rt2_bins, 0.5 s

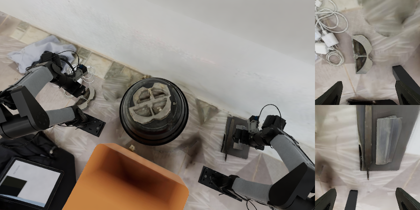R 237 -414 168, -3 1 -100, 12 -99 -1, 91. L 142 480 203, 6 -1 -100, -21 -98 0, 82. Camera 62 -13 997, 20 9 -98, 39 -92 0

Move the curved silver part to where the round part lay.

0 128 128 128 128 128 128 0 122 152 83 130 132 139 5
